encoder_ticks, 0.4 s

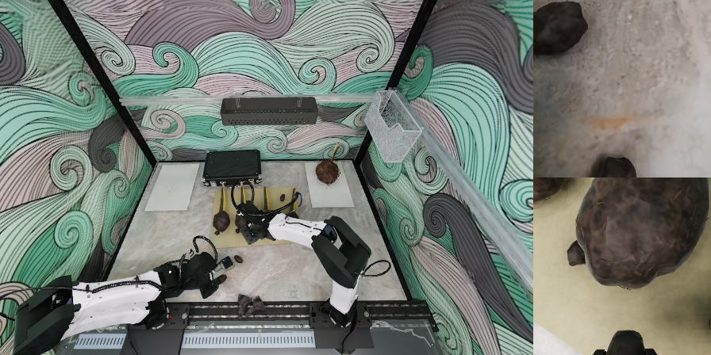R joints 49 102 64 -25 5 11, 283 1 68, 37 29 -88, 60 -80 -1, 19. L joints -57 60 14 -13 2 3, 120 112 16, 26 -45 -85, -87 -50 0, 19. Camera -128 -67 880, 65 0 -76, -1 -100 -1
2609,3210,2777,1768,2102,2174,19,1403,2727,2204,1903,2068,2082,19

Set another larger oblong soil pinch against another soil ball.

2609,3210,2777,1768,2102,2174,14,1405,2680,2253,1804,2066,2072,14
